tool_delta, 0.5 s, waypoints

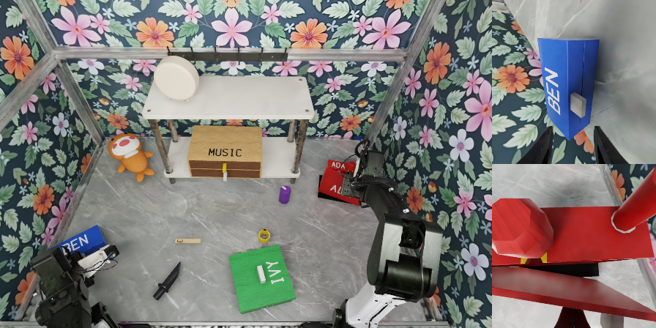R 365 768 548, 17 80 57, 96 -2 -26, 0. L -476 801 305, -41 67 61, 39 74 -55, 42. Camera 883, 1 76 65, 100 -1 0

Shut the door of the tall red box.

R528502505504507498500 L500500500500500502501
